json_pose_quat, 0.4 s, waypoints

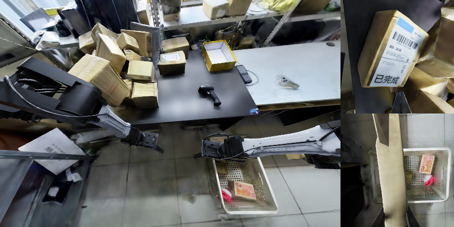R 37 -626 -17, 8 -29 -95, -99 -14 -4, 25. L 75 533 148, 49 18 -85, 80 30 52, 0. Camera -86 -6 551, 44 13 -89, 15 -99 -7
{"right": {"position": [0.037, -0.626, -0.017], "rotation": [0.085, 0.745, -0.650, 0.125], "gripper": 0.025}, "left": {"position": [0.075, 0.533, 0.148], "rotation": [0.157, 0.548, 0.791, 0.222], "gripper": 0.000}}

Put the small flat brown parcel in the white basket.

{"right": {"position": [-0.040, -0.650, -0.153], "rotation": [0.051, 0.713, -0.695, 0.079], "gripper": 0.015}}
